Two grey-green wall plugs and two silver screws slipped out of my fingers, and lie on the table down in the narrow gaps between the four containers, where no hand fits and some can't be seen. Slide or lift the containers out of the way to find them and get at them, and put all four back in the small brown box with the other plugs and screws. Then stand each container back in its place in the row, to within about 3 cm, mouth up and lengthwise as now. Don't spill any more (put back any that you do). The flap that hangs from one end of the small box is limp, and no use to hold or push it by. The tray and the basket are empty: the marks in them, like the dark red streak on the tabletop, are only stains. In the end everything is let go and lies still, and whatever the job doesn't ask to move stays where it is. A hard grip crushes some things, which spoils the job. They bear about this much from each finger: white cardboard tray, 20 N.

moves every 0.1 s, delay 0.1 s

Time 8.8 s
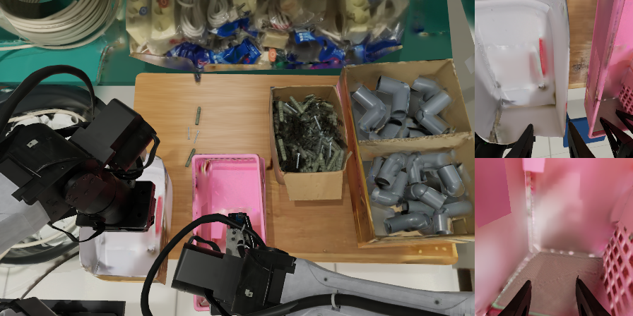C570 R498672249486599498599514508042 L462652281513599498599487496033

R502497491500503500500 L506499543504501505500
R501498495 L506500544504500505500
R501498497 L506500544504500505500
R502498500 L506500544504500505500
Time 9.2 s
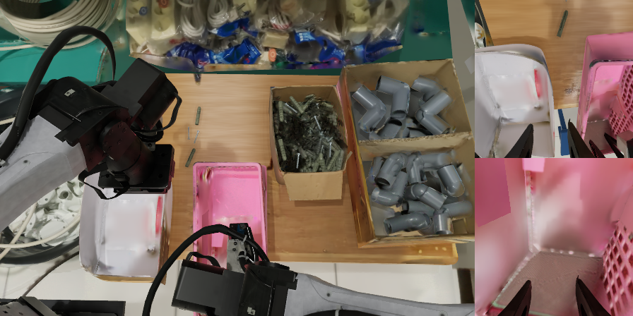C570 R498672247485599497599515506042 L468652295511599500599489497033

R502494505 L506500544504500505500
R502490510 L505501543504500505500
R501486515 L504501542503500506500
R498486513 L503501542503500506500
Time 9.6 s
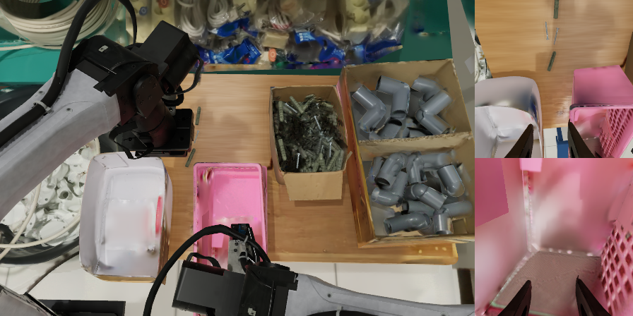C570 R499672247488599497599513506042 L474652311509599504600491497033

R494487511502500503500 L502501542503500506500
R493489508502500503500 L502501541502500507500
R494489507501500503500 L501507540502500507500
R495489507 L500514540503499506500
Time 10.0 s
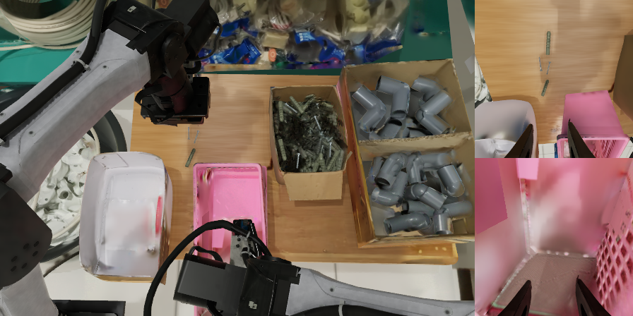C570 R499671248487599497599513505042 L479653325507600506600493498033

R495490507 L497518536502499507500
R495491506 L493527528501499507500
R497495504 L490534521501500506500
R499498502 L488540517501500505500
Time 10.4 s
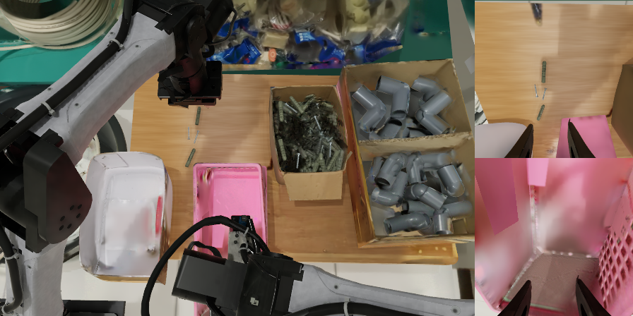C570 R498669250485599498599515505042 L481661335504600508600496499033

L486543511499500505500
L483546503497500507500
L484544499496501507500
L484537497497501506500
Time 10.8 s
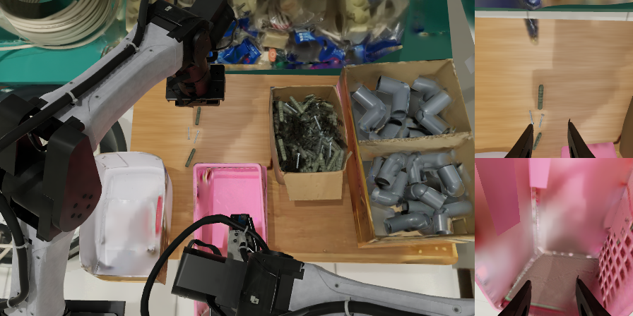C570 R498669250485599498599515506042 L482672339504599510600496500033

L485529497497501505500
L484525496497501505500
L484523496497500505500
L484522495497500505500
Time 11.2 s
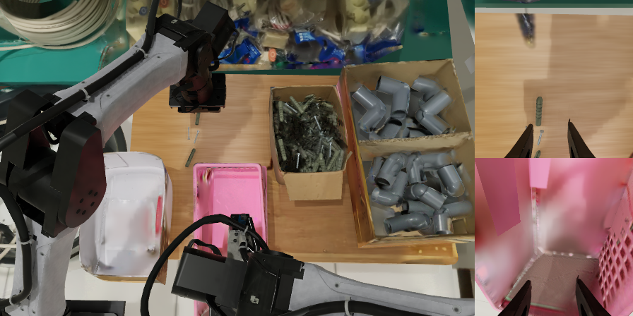C570 R498669250485599498599515506042 L482677339504599511600496499033

L485521495497500505500
L485520495497500505500
L485521495497500505500
L484521495497500505500
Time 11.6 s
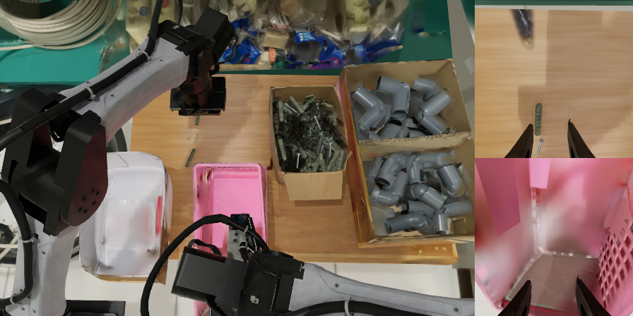C570 R498669250485599498599515506042 L482680340504599511600496499033

L484518494497500505500
L484515494497500505500
L485513494497501505500
L485513494497501505500
